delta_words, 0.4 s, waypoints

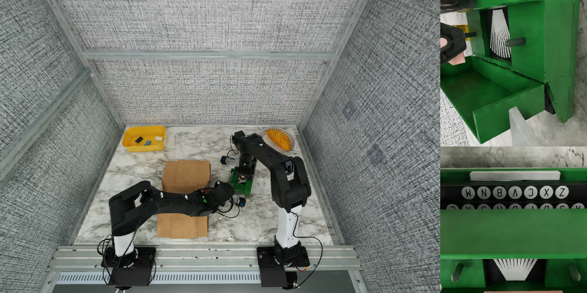R 116 789 469, 0 100 1, 28 -1 96, 42. L 29 798 407, 32 59 74, -24 81 -54, 0. Camera 873, 0 78 63, 100 0 0

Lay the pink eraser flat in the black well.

R left 7 down 20 away 3 tipaway 2 cw 1 tipleft 1 close 7 L right 0 tipaway 0
